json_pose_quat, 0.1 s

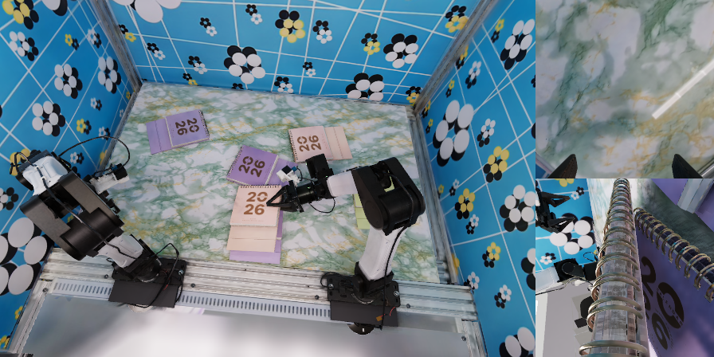R 220 -26 61, -27 91 -32, -2 -33 -94, 15. L 165 450 88, 20 -19 -96, -69 -72 0, 69. Camera -160 -27 883, 50 2 -87, 9 -100 3
{"right": {"position": [0.220, -0.026, 0.061], "rotation": [0.572, -0.809, -0.071, 0.115], "gripper": 0.015}, "left": {"position": [0.165, 0.450, 0.088], "rotation": [0.053, 0.919, -0.368, 0.128], "gripper": 0.069}}

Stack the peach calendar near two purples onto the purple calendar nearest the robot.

{"right": {"position": [0.208, -0.023, 0.051], "rotation": [0.592, -0.789, -0.094, 0.138], "gripper": 0.000}, "left": {"gripper": 0.070}}
